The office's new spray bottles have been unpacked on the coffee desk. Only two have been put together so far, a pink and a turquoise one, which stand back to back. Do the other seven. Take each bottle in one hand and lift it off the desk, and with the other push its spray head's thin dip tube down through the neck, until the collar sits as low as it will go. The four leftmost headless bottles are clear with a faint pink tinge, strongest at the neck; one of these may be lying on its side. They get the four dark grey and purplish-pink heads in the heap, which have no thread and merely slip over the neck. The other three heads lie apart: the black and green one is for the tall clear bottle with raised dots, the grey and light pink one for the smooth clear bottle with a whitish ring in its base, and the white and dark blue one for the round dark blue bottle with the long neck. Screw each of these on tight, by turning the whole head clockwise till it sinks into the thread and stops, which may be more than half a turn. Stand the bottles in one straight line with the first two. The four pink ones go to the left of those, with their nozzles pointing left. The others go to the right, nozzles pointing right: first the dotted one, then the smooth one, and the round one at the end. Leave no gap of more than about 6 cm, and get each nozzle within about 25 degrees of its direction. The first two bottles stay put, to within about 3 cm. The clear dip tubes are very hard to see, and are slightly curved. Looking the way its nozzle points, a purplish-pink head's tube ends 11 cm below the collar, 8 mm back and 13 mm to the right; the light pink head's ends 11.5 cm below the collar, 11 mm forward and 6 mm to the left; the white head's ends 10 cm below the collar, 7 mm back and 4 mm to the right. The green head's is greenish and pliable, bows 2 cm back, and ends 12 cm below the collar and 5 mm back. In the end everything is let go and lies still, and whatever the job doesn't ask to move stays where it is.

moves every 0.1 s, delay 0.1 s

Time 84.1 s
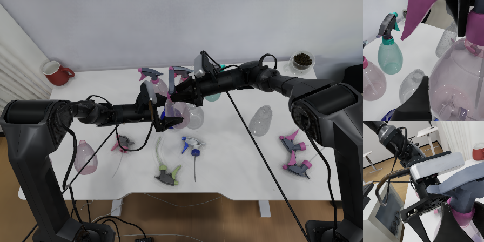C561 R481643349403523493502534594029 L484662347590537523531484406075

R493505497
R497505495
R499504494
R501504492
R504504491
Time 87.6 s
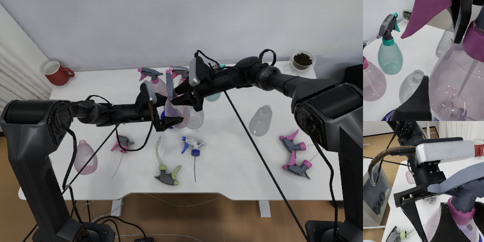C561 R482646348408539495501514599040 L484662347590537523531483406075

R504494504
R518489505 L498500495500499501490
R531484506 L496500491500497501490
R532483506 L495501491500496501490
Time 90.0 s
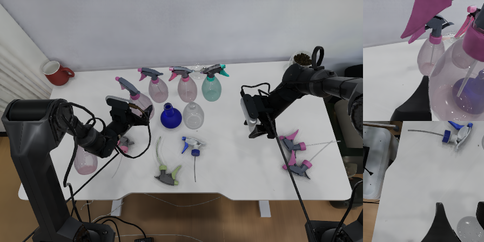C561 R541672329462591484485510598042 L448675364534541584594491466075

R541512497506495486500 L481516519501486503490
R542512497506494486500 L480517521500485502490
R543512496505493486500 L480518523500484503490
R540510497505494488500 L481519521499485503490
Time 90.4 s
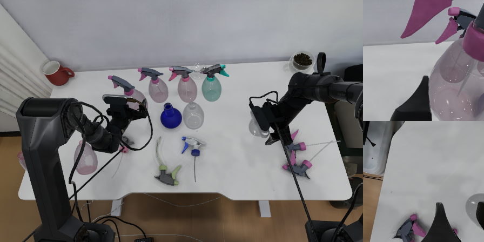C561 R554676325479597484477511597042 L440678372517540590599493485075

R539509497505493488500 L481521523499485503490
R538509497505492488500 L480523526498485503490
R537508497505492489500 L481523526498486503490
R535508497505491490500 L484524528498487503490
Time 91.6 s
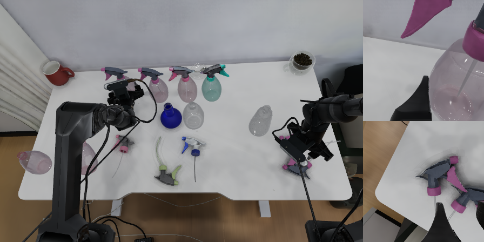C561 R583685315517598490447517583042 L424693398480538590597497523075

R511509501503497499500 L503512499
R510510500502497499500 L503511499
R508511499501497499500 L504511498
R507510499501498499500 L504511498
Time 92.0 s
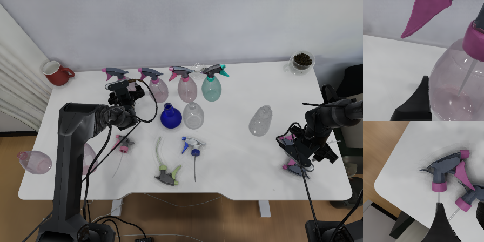C561 R586687314520598493442517579042 L424695399479539590597497524075

R507509499501498500500 L504510498
R507509499501499500500 L504510498
R506507500 L504509498
R504507501501500500500 L504508498
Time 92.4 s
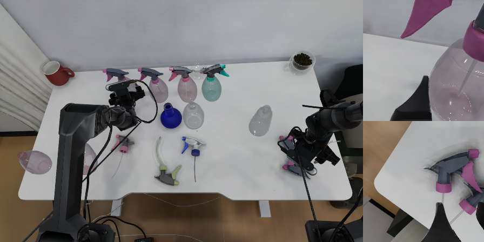C561 R588690313521598494439518577042 L424696399479539590597498524075

R503507501 L504507498
R502506501 L504507498
R501504501 L504506499
R501503502 L504503499
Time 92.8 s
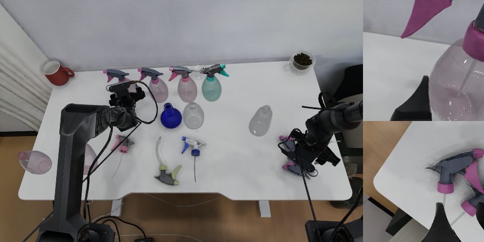C561 R589691312522597495437518576042 L424698398479540589597498524075

R501503502 L503501500
R501502502 L503501499
R501501502 L502501499
hold
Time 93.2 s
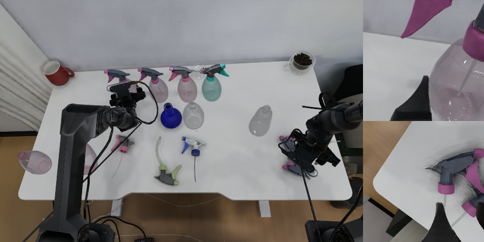C561 R589691312521598495438518576042 L425698398479540589597499523075

hold
hold
hold
R499500501501500501506 L500501499500500500519
R500500501501500501506 L499501499500500500519
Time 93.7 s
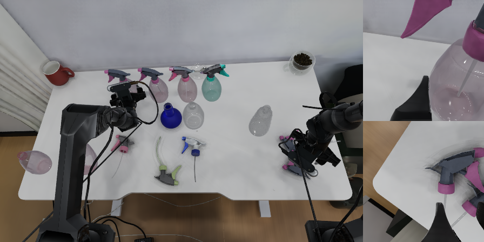C561 R589692313521598495438518577043 L425698398479540590597499523076

L500501499500500500515
R500500499
L503496485
R499500498 L506491472
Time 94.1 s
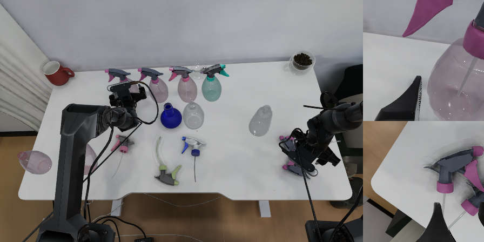C561 R589692313521598496439516577047 L425698398479540589597499523092

R500500498500499500500 L505481466501500500507
R500500498 L502470468503500499507
R500499498 L500470478504500499500
L486470489505500499500
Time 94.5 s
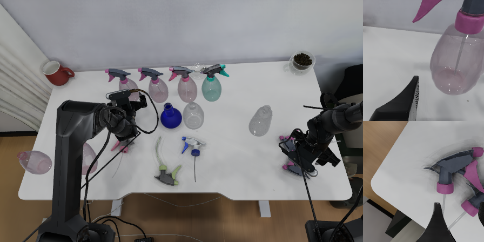C561 R589692313520598496439516577047 L426695386479542588597501522098

L474471497505500499500
R500499500501499500500 L465469499506500499500
L470476501505499499500
L469479500505500500500
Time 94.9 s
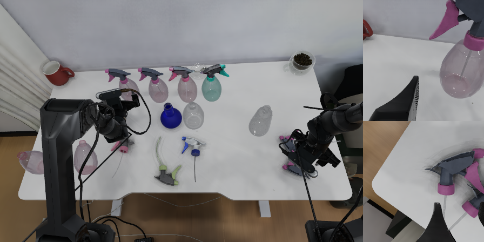C561 R589692312520598495438516577047 L419687384481539590598500521099

L466480499504500500500
L461478498504501500500
L466481499504500500500
R500500500501499500500 L466482496504500500500
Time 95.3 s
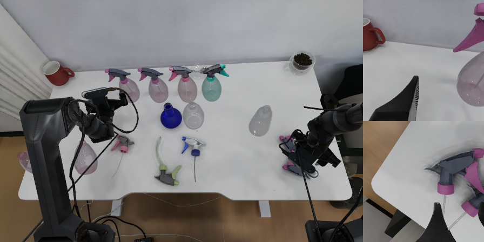C561 R589692312520598496438516577047 L409683383481537591598500521099

L464483493504500500500
L461481492504501500500
L467483494503500500500
L467483491503500500500
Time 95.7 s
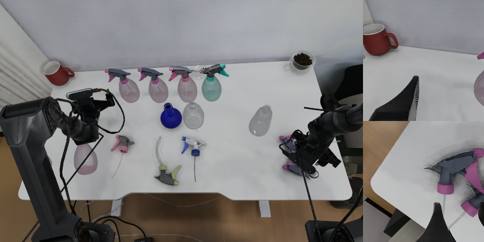C561 R589692312520598497437515576047 L397679381482535592598499520099

L465484488503501501500
L463485485502502501500
L468487488
R500500499500499501500 L469487486
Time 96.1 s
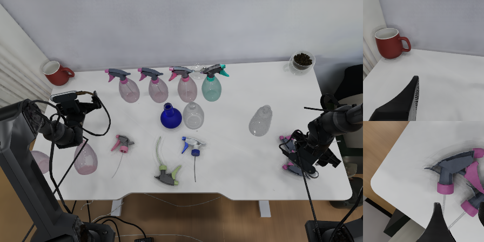C561 R589692312520598497437515576047 L387676377483534592598500519099

L468487482502500500500
L466487479502501501500
L471488483
L472489481
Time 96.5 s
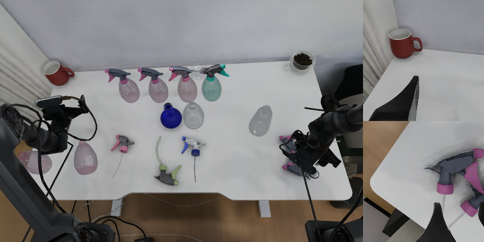C561 R589692312520598498436515576047 L376674372483534592598501518099

L471489476501501501500
L469489472
L474490478
R500500499501500500500 L476491476501500500500
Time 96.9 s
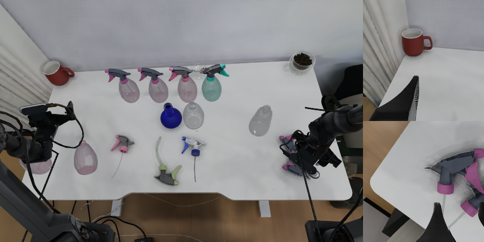C561 R589692312520598498436515576047 L367672365484534593599502517099

L475492472500501500500
L473492468
L478493474
L481494472500500500500
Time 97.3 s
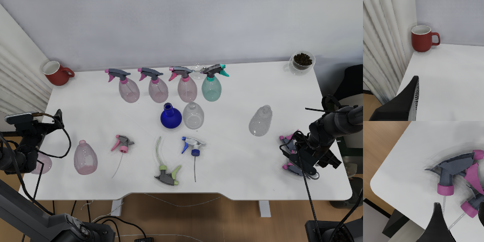C561 R589692312519598498437514576047 L359672356485535592599502516099

L481495468499500500500
R500500500501499500500 L479495463498501500500
L483495471
L485497470499500500500
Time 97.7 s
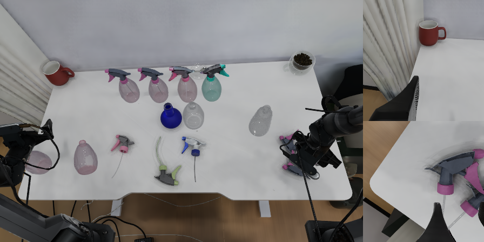C561 R589692312520598499436514576047 L353671346485537592599503515099

L486499466498500499500
L486499460
L488498468499500499500
R500500500500499500500 L491500468498500499500
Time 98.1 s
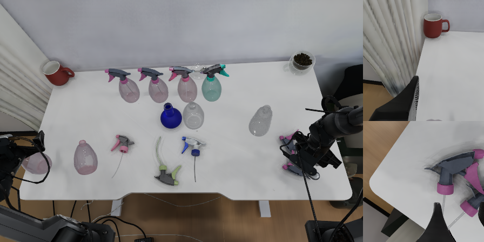C561 R589692312520598499436514576047 L348672335486540591599503514099

L492502465498500499500
R500500499 L492503462498500498500
L493502467498500498500
L495504473
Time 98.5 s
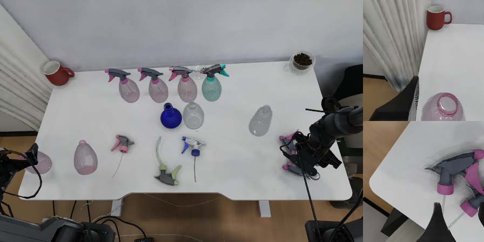C561 R589692312520598499435514575047 L345674324487543589599502513099

L498506479499500498500
L498507483
L498508486499500499500
L498507488
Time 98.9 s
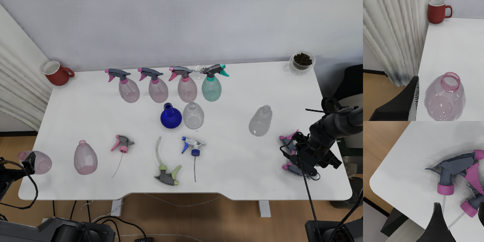C561 R589692312520598499435514575047 L344676318488545589599501513099

L497505489
R500501500501499501500 L497504490500499500500
L496504491
L497502493
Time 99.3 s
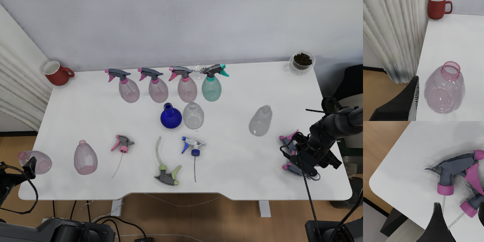C561 R589692312519598500435513575047 L344678315489546588599500513099

L497503495500500500500
L497503496
L497502497
L496501497
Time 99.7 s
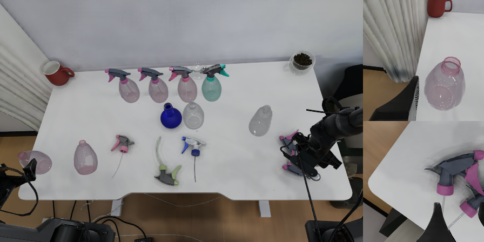C561 R589692312519598500435512575047 L344679314489547588599500513099

L496500498
L496500498
L497499498
L496499498
L497499498
L498499499
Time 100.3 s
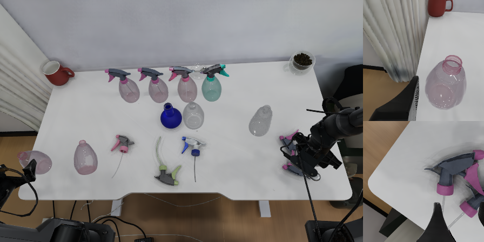C561 R589692312519598500435512575047 L344679313489546588599500513099

hold
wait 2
R501507500 L500508504
R503514500499500499500 L499515508
R505526500 L498526514
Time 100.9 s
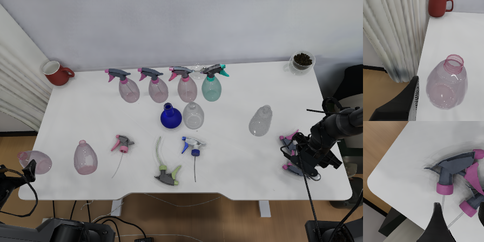C561 R589692312519598501434512574047 L343680313489546588599500513099

R506534499 L496533519
R505529502 L496527517
R504526504 L496526517
R504526504 L495526518
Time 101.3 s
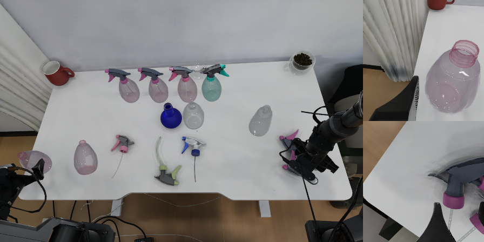C561 R591701311520598499435514574047 L343690318490547588599499512099

R504522503 L495522515
R503518503 L497516512
R501511503 L497507507
R500507502 L497502504
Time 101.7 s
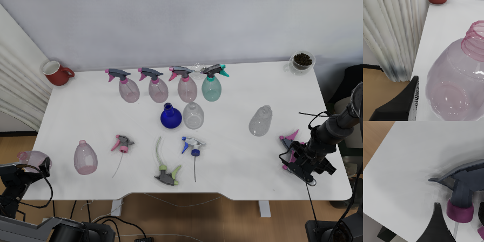C561 R592707311520598499435514574047 L343698321489547588599499512099

R500504502500500500460 L498500503500499501460
R500503502500500500460 L499500503500499501460
R500503501500500500468 L499500503500499500460
R500503501500500500472 L500500502500499500460
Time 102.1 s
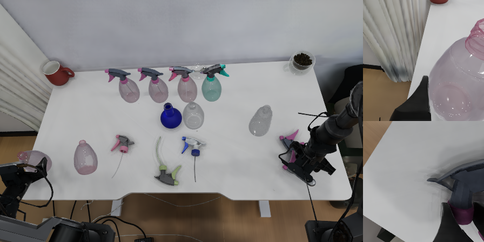C561 R592708311520598500435513575030 L342698322488546588599500513076

R500503501500500500472 L500500501500500500460
R500503501500500500472 L500500500500500500460
R500495501 L501492500
R500487501 L501483500
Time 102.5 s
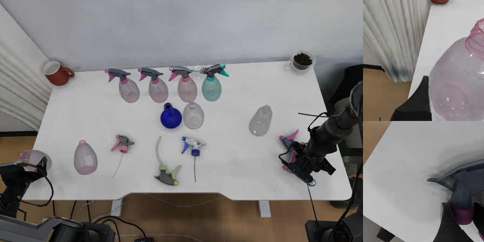C561 R592708311520598500434513574030 L342698322488546588599500513075

R506471508502502497490 L509465501500502499490
R512458514504505494490 L517450503500504499490
R516449522506511491490 L533447506500508497490
R517446526506516491490 L546452509500512496490
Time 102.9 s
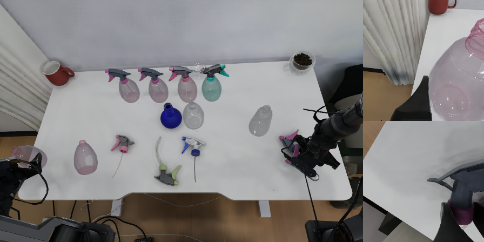C561 R594699315523597503437512576030 L344686323489545589599500512075

R508453527506517494490 L550465509499513496490
R499462523505516499490 L548473508499513496490
R493468519504515501490 L545478507500512496490
R493479513502511502490 L531485504500508497490
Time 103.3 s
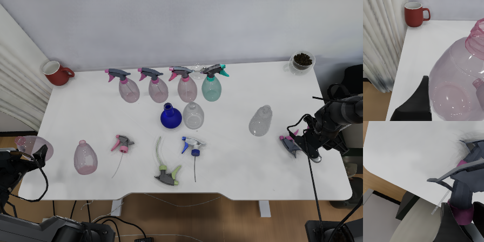C561 R598684324530595506453510588030 L359674326503545589600497499075

R488481513502511504490 L532486505500508497490
R484480515503511506490 L537485506500509497490
R480477519504512507490 L543483508501511497490
R483482514503509506490 L534487506501509497490
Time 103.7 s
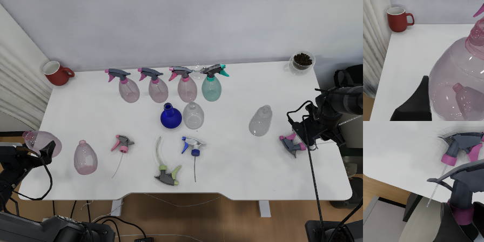C561 R596678329527596505465505593030 L369669328511545589599495490075

R480483514502509507490 L534488505501509497490
R476483515502509509490 L538488506500510497490
R471480518503510510490 L544487507500511497490
R476484514503508508490 L534490505500509497490
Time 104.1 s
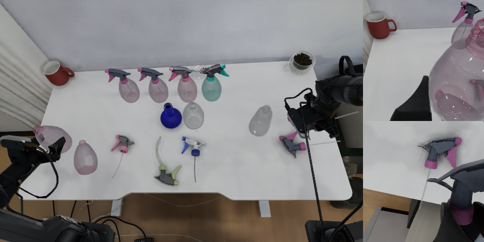C561 R591673334521598506476499597030 L380666331522544587598493480075

R474484514502507509490 L534490505501509497490
R471482516502508511490 L538490506501510497490
R466480519503509513490 L545488506501511496490
R472484514502507510490 L535491504500508497490
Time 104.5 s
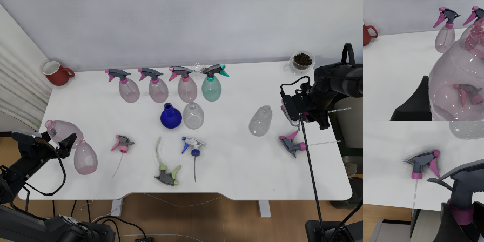C561 R584668340512599508485494599030 L392663333532542585595490470075

R470484513502506511490 L534491504500508497490
R467483514502506513490 L537491506500509497490
R462480517502507515490 L543491507500511496490
R469484513501505512490 L532492505501508497490
